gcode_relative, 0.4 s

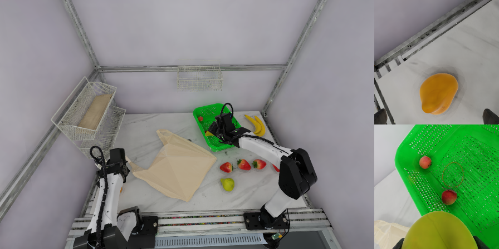R 437 -105 178, 74 13 -66, -30 -81 -50, 59. L 181 436 123, 18 56 -81, 83 -52 -18, 92. Camera -123 75 860, 66 -2 -75, -3 -100 0

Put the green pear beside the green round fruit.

T1 G91 G1 X-56.6 Y10.6 Z1.7 A-2.2 B4.2 C4.3 S53.8
T2 G91 G1 X0.0 Y0.0 Z0.0 A0.0 B0.0 C0.0 S92.4
